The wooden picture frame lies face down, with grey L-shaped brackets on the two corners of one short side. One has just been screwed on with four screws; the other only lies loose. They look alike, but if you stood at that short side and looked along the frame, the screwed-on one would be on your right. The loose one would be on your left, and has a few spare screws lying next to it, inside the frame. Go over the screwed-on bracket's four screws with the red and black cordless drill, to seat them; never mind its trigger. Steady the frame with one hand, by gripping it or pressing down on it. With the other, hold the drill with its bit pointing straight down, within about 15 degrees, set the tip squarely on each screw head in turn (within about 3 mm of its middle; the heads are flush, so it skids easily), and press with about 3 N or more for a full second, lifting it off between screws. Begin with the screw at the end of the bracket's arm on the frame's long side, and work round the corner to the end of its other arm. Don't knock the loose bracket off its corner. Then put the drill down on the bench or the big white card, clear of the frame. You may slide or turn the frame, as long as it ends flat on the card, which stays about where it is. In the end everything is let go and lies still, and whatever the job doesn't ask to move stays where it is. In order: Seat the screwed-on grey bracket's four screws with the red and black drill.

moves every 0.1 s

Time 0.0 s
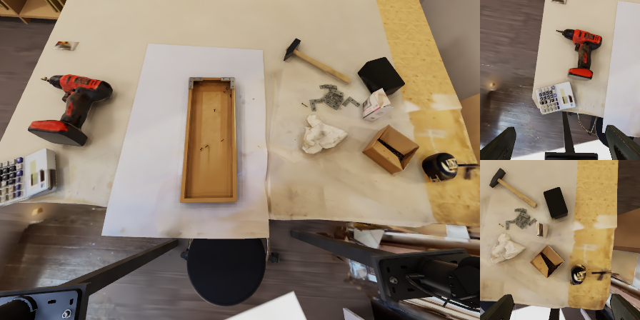C573 R616531290498588547600500504092 L391531271496590544599499510092

R489504504500497501500 L502504504498500500484
R478508509501494503500 L505509509497500500484
R467512514502492504460 L508513514495501500492
R462512516502491506460 L508515516494500499500
R459512515502491507460 L507515518495499500500
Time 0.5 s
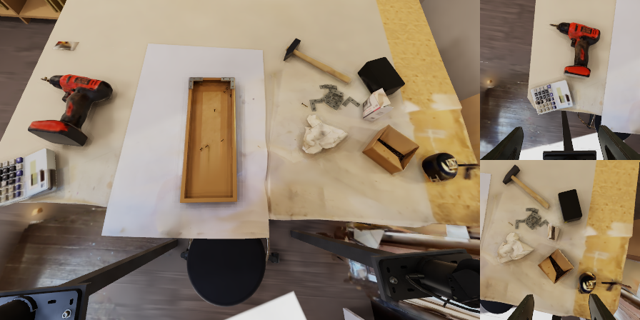C573 R606535294492588547599502514047 L394536275499593538600498507077

R458513516502491508460 L507513518496498500500
R457514516501491508460 L507511519496498500500
R456514516500491508478 L507512519496498500500
R456514516500491508500 L507511521497499501500
R456514515501491508500 L507507521498499501500
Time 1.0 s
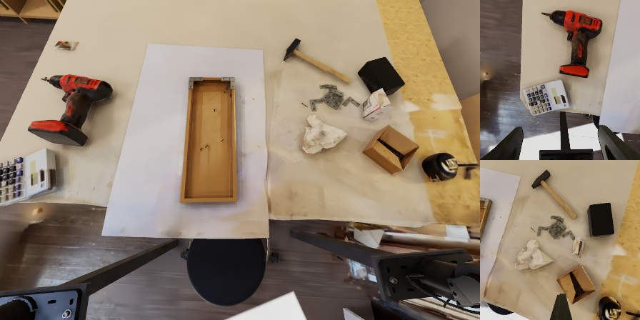C573 R590542301479586547596508528000 L398544281500596527600498507077

R456514514501490508500 L507506522499499501500
R456514514500490508500 L507504523499498501500
R456514514500490508500 L507504523499499501500
R456514514500490508500 L507504524499499501500
R455514513500489508500 L507505523499499501500
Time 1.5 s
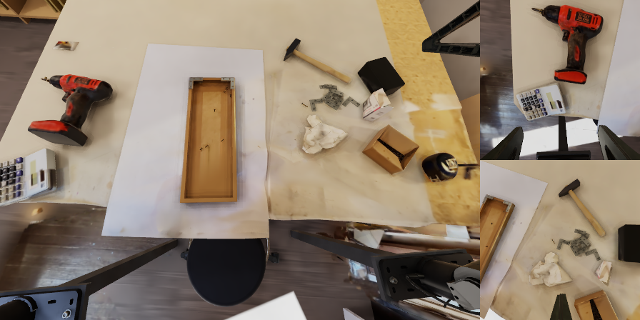C573 R574548308467583545590514542000 L401551287500598519600499506077

R455514513500489508500 L508505523498499501500
R455515512499489508500 L509505522498499500500
R468510506499492507500 L506500516
R468509507499492507500 L506501516500498501500
R464507510501491507500 L507502518500499501500
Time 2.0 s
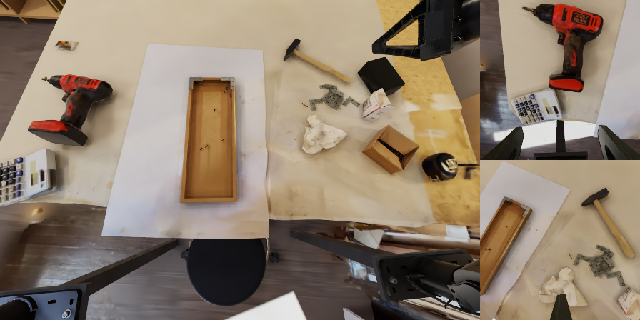C573 R562553312457580541584519551000 L403556292500599513600499506077

R456511513501489507500 L509506521498499500500
R453511514501488508500 L509509521497499500500
R453505516502488508500 L509509522497499500500
R452500517504487509500 L509508522498500500500
R464492513505490508500 L507502517
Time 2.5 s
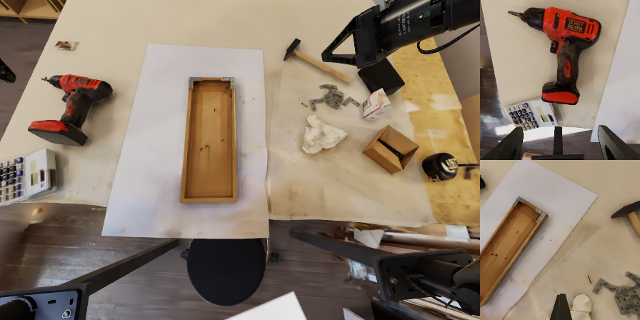C573 R545563318447578533575525562000 L407562300501600505600499505077

R464493512504490508500 L506504515500499500500
R460493515505489508500 L507506515500499500500
R453497519505487509500 L508510518499499500500
R451502517504486508500 L509515518498500500500
R451502517504486509500 L509515517498500500500
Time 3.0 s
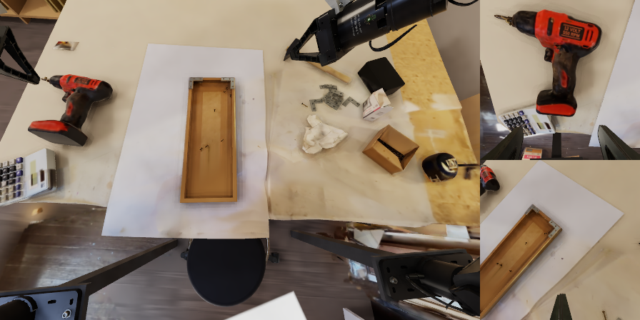C573 R531568324439574527565528570000 L409569304501600499600499504077

R450500516505486509500 L508515516499500500500
R451501515505487509500 L507515514
R453503515504488509500 L505516511
R456505514504489508500 L504517508
R466501510504491507500 L503516502
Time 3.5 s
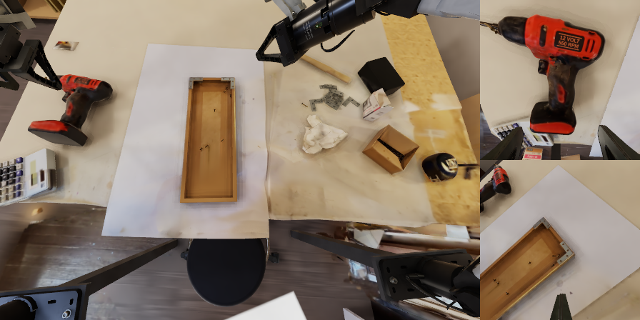C573 R517575330431570521555531578000 L410575307501600498600499504077

R472501507504493506500 L503510502499499500500
R476499506504495505500 L503506503
R477500507503496505500 L504507504
R479501506503496504500 L504508504
R481500505502497504500 L504509503
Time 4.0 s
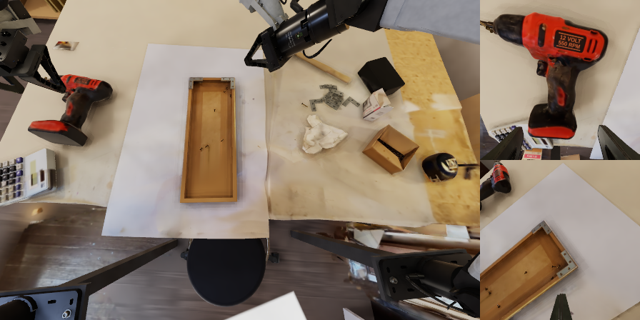C573 R511581332430569518551531580000 L410578307501600497600499504077

R483498505503497504500 L503508502
R483496505503497505500 L503508502
R484495505503498504500 L503507503
R484496504502498504500 L503507503
R483496504502498504500 L503507503
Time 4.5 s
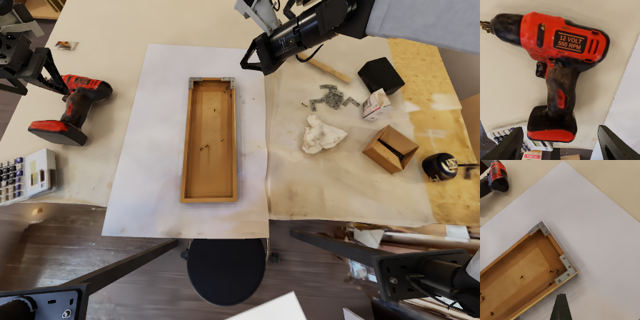C573 R509584333429568518550531581000 L410579307501600497600499504077

R485494504502498504500 L503506502
R487492503502498504500 L503505503
R489490503502498504500 L503505503
R489489503503498504500 L503504503
R489489503503498504500 L503504503
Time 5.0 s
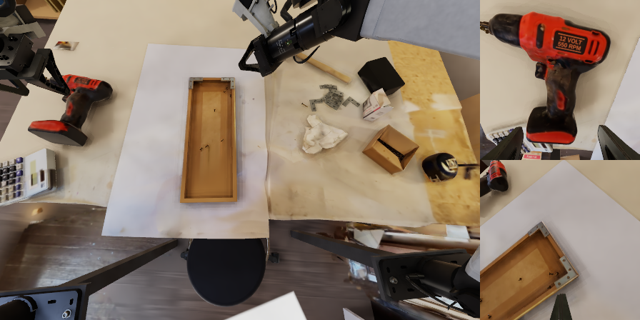C573 R508584333429568518550531581000 L411580307501600497600499504077

R489490503502499504500 L503504502
R491492501501499503500 L502503502
R494496500
R497499500
hold
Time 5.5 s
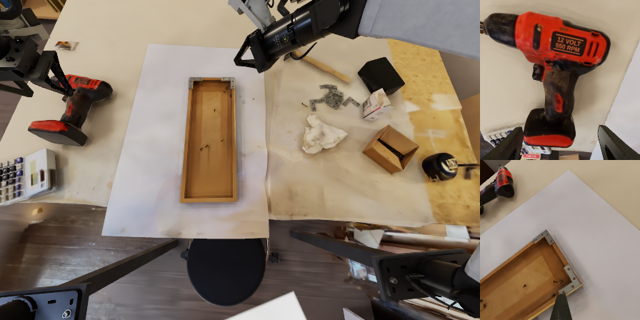C573 R505582333427565518548531582000 L411581307501600497600499505077

hold
hold
hold
L500514501
L499526502
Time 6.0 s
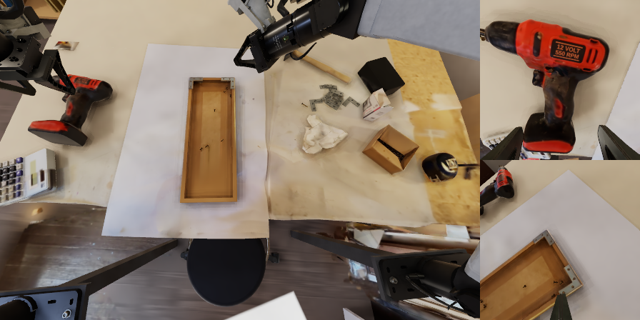C573 R505582333427565518548531582000 L411583309501600499600499505077

L499534497
L499523495
L499520495
L499518496
L499518496
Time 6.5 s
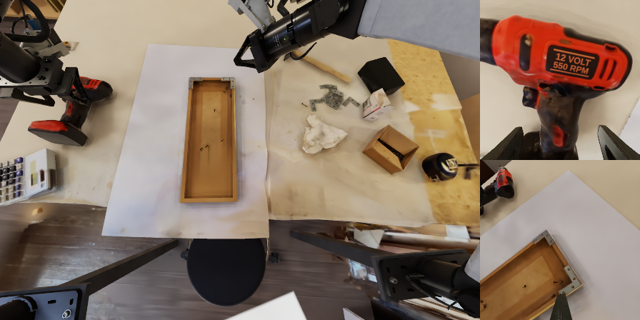C573 R505582333427565518548531582000 L411592309501600499600499505077

L499517494
L499514495
L499513495
L499512496
L499512496
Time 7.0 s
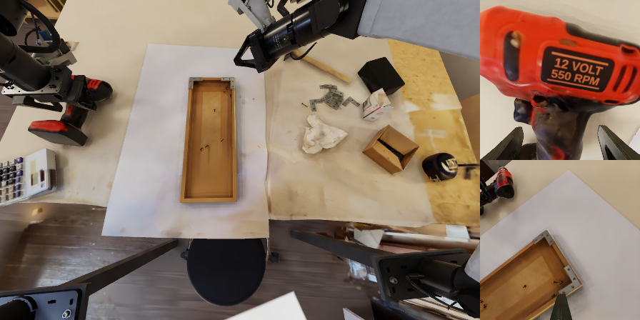C573 R505582333427565518548531582000 L411597309501600499600499505077

L499512496
L499509496
L499506495
L499504496
L499503496
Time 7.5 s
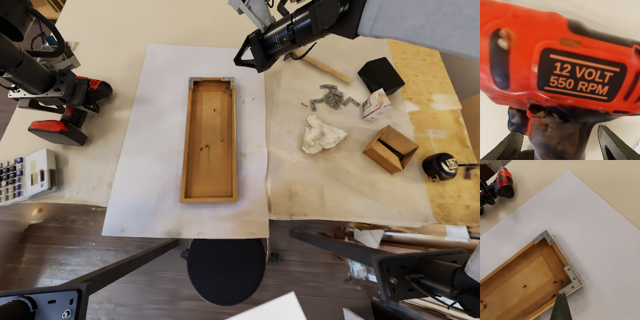C573 R505582333427565518548531582000 L411599309501600498600499505077

L499503496
L499503496
L499501498
hold
hold
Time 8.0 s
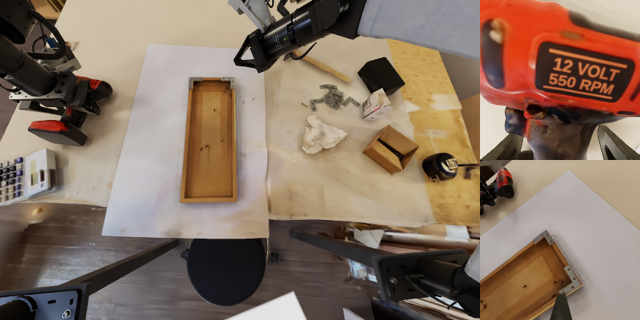C573 R505582333427565518548531582000 L411600308501600497600499505077

L499500500500500500460
L499500499500500500460
L499500499500500500460
L499500499500500501460
L499500499500500501460
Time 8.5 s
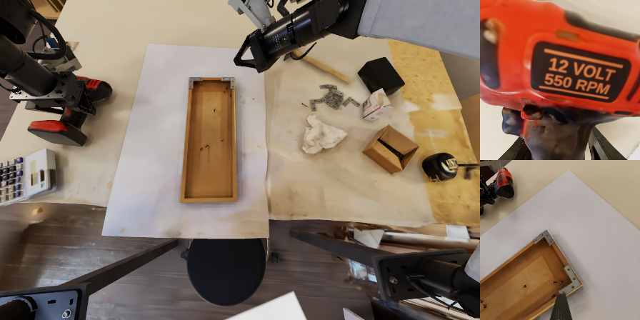C573 R505582333427565518548531582000 L411600308501600497600499505056

L498500499500500501460
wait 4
L499480499
L499461499
L499437503
L499417513506500500490
L500427528514500500490
L500447528516500500490
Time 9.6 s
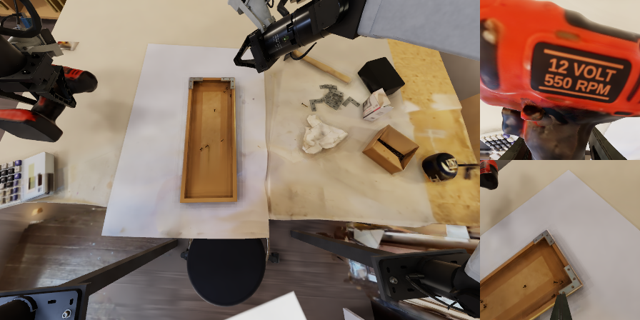C573 R505582333427565518548531582000 L411586305500599489600500505056

L500466517511500500490
L500471512509500499490
L500471513510500499490
L501471513510500500490
L501472512509500500490
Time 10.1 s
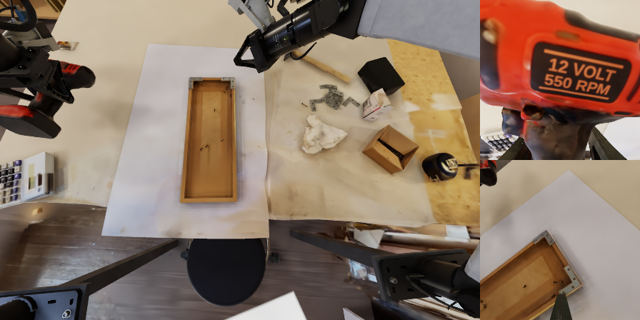C573 R505582333427565518548531582000 L411584306500600491600500505056

L501474511509500499490
L500480508507500500490
L501485503505500500490
L500487502504500500490
L500489502503500500490
